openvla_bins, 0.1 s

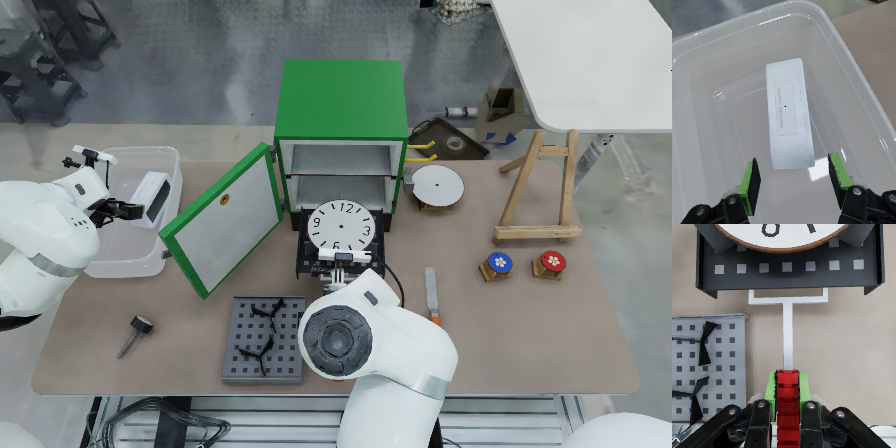R 6 168 759, 2 15 99, 100 3 -2, 21. L -465 -39 952, 13 -7 99, 97 20 -12, 65. Camera 867, -1 -56 -83

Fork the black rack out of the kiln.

131 134 135 128 130 132 0 128 128 128 128 128 128 192
